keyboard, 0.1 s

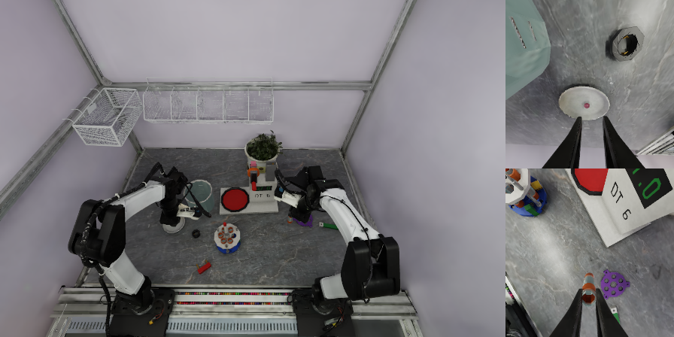R 153 752 409, -35 92 18, 44 -1 90, 19. L -321 827 414, -13 99 0, 5 0 -100, 26. Camera 886, 0 77 64, 100 0 0

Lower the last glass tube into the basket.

R> a26 r5 s7 q3 x19 L> w1 x1
